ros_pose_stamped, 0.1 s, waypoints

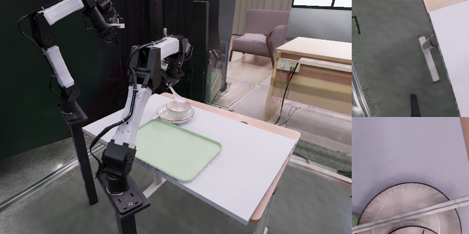R 400 28 154, 4 49 -87, 99 12 11, 16. L 274 355 301, 44 -1 -90, 1 -100 2, 92. Camera -160 -867 578, 49 72 -49, 83 -56 0
right_pose: {position: {x: 0.4002, y: 0.0285, z: 0.1538}, orientation: {x: -0.630, y: -0.734, z: -0.206, w: 0.150}}
right_gripper: {position: 0.0155}
left_pose: {position: {x: 0.2743, y: 0.3552, z: 0.3009}, orientation: {x: 0.974, y: 0.006, z: 0.225, w: 0.007}}
left_gripper: {position: 0.0918}

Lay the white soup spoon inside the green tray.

right_pose: {position: {x: 0.4070, y: 0.0272, z: 0.1571}, orientation: {x: -0.626, y: -0.735, z: -0.213, w: 0.152}}
right_gripper: {position: 0.0000}
left_pose: {position: {x: 0.2743, y: 0.3552, z: 0.3010}, orientation: {x: 0.974, y: 0.006, z: 0.225, w: 0.007}}
